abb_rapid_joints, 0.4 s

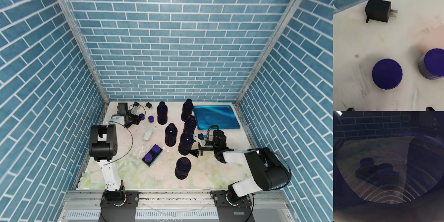R joints 16 88 24 42 -64 -20, 256 -72 131, 14 98 -17, 99 -14 0, 74. L joints 3 114 75 -11 21 24, 510 270 76, 63 -33 -71, -47 -88 -1, 68. Camera -115 70 882, 65 -2 -76, -1 -100 2
T_ROB_R: MoveAbsJ [16.3,87.7,24.4,41.5,-63.7,-20.4], vmax, fine, tool0;
T_ROB_R: g_MoveTo 74.0;
T_ROB_L: MoveAbsJ [3.2,113.7,75.3,-10.5,20.6,23.8], vmax, fine, tool0;
T_ROB_L: g_MoveTo 68.0;

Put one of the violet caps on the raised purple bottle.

T_ROB_R: g_MoveTo 33.8;
T_ROB_L: MoveAbsJ [4.1,116.6,81.4,-15.8,23.2,25.7], vmax, fine, tool0;
T_ROB_L: g_MoveTo 68.5;
